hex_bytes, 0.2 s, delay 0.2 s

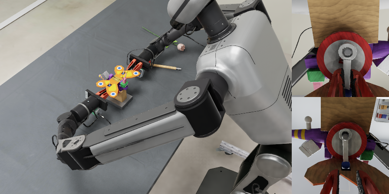R -74 872 960, -55 0 -83, 83 9 -55, 18. L -161 870 831, 56 11 82, -82 -9 57, 7. Camera 983, 0 74 67, 100 0 0

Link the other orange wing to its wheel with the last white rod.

800800800800800800CEF7FA80080C8157CF815FFF
